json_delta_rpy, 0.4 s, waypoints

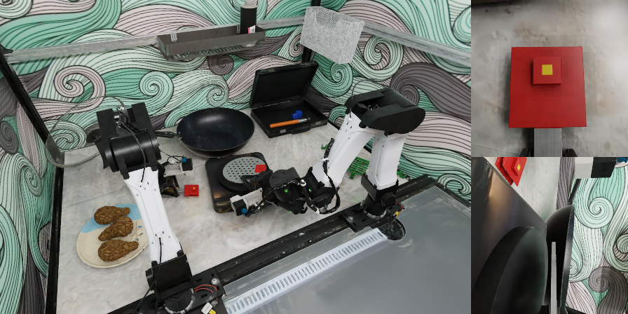R 213 30 99, 91 34 -22, 20 9 98, 4. L 339 222 16, -14 -45 -88, -95 30 0, 22. Camera -291 292 665, 70 -32 -64, -42 -91 -1

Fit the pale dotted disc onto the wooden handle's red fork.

{"right": {"position": {"x": -13.5, "y": 5.9, "z": 4.2}, "rotation": {"roll": 0.7, "pitch": 0.9, "yaw": 3.5}, "grip": 0.00}, "left": {"position": {"x": 0.1, "y": 0.1, "z": -0.1}, "rotation": {"roll": -0.1, "pitch": 0.0, "yaw": 0.0}, "grip": 0.00}}
